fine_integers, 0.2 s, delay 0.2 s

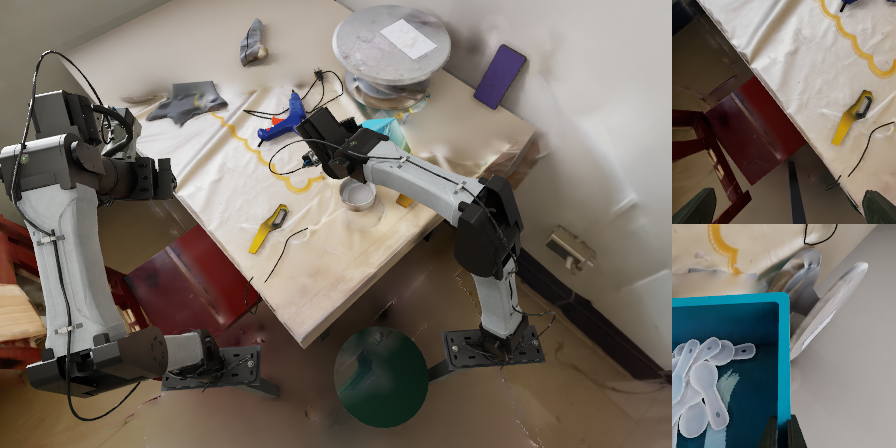R 449 -46 221, 82 -30 -49, 57 38 73, 7. L 279 354 316, 48 0 -88, -1 -100 -1, 92. Camera -121 28 870, 47 -1 -88, -7 -100 -2
44886,-4643,22097,13022,16568,3843,705,27856,35413,31569,-30383,129,-7801,9213

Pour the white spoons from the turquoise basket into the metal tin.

44039,-3354,19929,12135,16213,2944,0,27860,35411,31567,-30385,123,-7807,9220
